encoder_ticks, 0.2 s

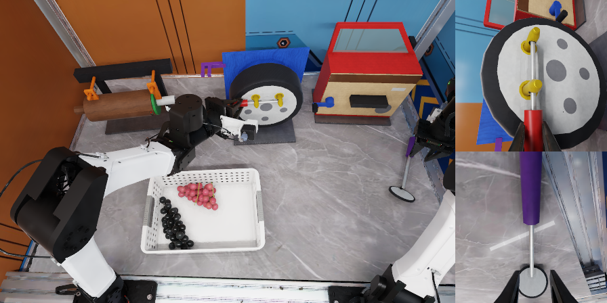R joints -26 129 114 -84 2 1, 358 -487 74, -16 5 -99, -46 -89 3, 34. L joints -30 107 60 34 12 81, 457 5 180, 73 -65 -22, -30 -1 -95, 18. Camera -5 -11 720, 50 7 -86, 3 -100 -6
1753,3515,3349,1097,2067,2065,34,1711,3265,2736,2435,2181,2967,18

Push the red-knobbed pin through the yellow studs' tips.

1753,3515,3349,1097,2067,2065,32,1703,3276,2749,2422,2176,2962,0
